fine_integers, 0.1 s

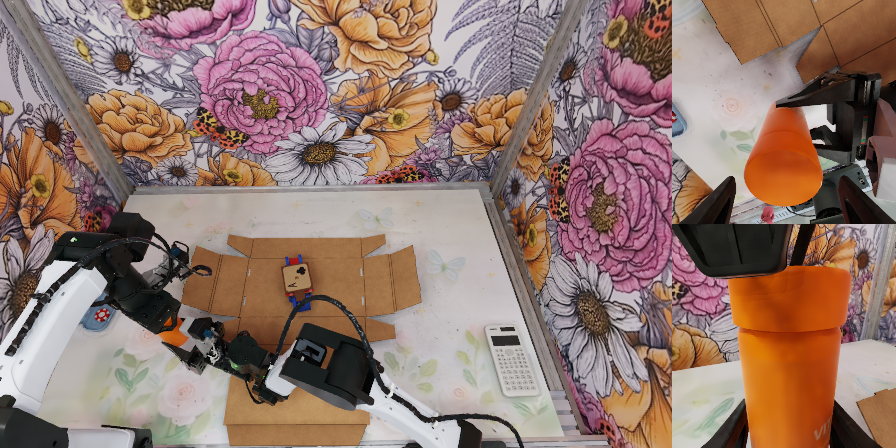R 237 271 105, 38 91 15, 92 -38 1, 53. L 231 276 197, 8 -2 -100, -49 -87 -2, 72. Camera -119 -69 897, 63 -1 -77, -2 -100 0
23696,27099,10511,-13548,-9192,-15849,5287,23086,27581,19694,-30320,8039,-1252,7185

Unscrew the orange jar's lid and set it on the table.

23671,27108,10512,-13549,-9192,-15825,1200,23356,27479,18802,-30424,8061,-711,7198
